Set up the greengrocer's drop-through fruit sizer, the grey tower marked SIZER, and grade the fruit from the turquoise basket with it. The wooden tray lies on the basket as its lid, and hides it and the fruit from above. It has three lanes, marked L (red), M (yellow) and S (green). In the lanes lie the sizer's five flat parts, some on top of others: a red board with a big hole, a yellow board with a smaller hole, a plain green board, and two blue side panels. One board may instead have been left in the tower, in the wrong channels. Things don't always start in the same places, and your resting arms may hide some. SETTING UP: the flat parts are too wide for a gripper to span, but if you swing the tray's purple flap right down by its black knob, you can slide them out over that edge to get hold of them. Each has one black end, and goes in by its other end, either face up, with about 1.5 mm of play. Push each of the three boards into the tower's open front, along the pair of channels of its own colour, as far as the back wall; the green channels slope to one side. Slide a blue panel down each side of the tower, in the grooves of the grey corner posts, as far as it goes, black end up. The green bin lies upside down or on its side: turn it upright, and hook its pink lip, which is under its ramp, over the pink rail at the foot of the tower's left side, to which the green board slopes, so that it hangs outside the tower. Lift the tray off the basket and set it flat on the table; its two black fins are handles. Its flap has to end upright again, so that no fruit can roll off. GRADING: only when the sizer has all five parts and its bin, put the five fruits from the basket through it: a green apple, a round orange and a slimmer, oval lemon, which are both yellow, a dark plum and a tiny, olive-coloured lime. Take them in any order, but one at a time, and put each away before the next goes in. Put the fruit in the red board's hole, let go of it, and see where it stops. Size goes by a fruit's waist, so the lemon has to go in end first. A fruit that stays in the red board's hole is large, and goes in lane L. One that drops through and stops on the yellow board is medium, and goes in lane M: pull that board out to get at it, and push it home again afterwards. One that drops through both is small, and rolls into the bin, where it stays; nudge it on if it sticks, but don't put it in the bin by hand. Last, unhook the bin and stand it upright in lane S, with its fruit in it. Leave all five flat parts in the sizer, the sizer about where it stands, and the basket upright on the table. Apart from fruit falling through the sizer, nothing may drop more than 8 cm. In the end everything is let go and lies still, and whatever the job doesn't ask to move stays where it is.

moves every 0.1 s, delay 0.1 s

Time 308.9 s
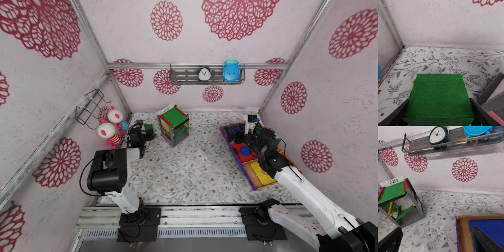C550 R561629357458520588590520538093 L431674385491538592600500509077

L498498505505498499490
L498498505504498499490
L498498505504498499490
L498498505504498499490
L499498504504499499490
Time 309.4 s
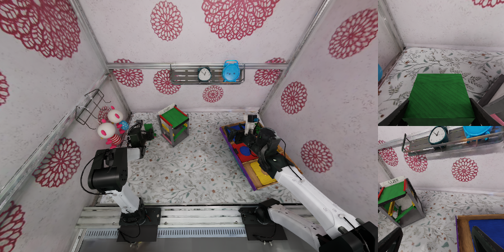C550 R561629357458520588590520538093 L430674386490536593599500511077

L500498503503499499490
L501498502
L501498501
L502498500
L502498500
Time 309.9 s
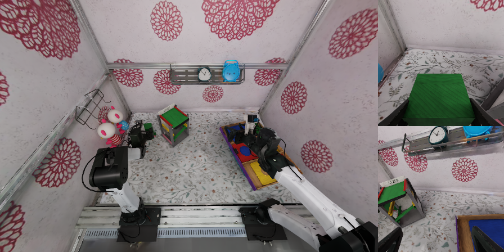C550 R561629357458520588590520538093 L430674387489534593599499512077

L502498500
L502498500
L502498500
L502499500
L501499500
L501499500
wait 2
L501503494500501501509
L502508487
L503512482
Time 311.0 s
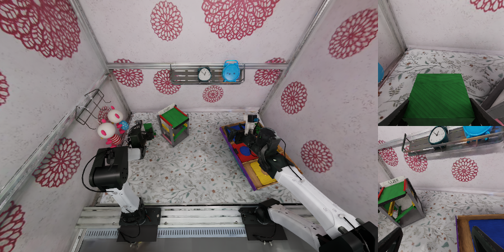C550 R561629357458520588590520538093 L430674386489534594599499512077

L503515478
L503518476496500500500
L503520475495500500500
L503520474495500500500
L503520473494500500500
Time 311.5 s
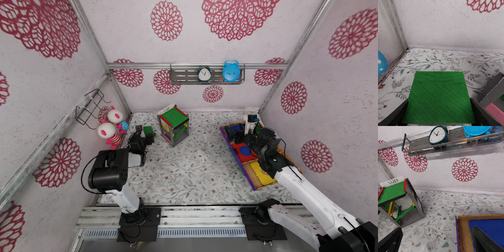C550 R561629357458520588590520538093 L431676380489529595599499512077

L503520472492500500500
L504518473490501499500
L503516473488501499500
L504518472485501499500
L504521471483500499500
